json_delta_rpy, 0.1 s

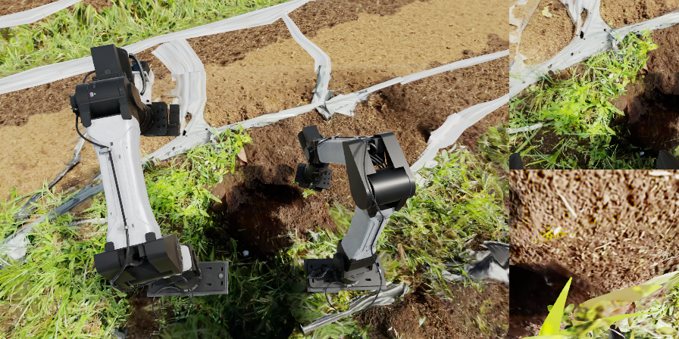R 279 -151 334, 6 -1 -100, -29 -96 0, 26. L 276 252 674, 49 -2 -87, -1 -100 1, 95. Camera -162 44 1237, 49 -2 -87, -3 -100 1

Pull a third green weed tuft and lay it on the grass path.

{"right": {"position": {"x": -9.4, "y": -10.4, "z": -2.9}, "rotation": {"roll": 0.1, "pitch": 0.1, "yaw": -2.6}, "grip": 0.00}}
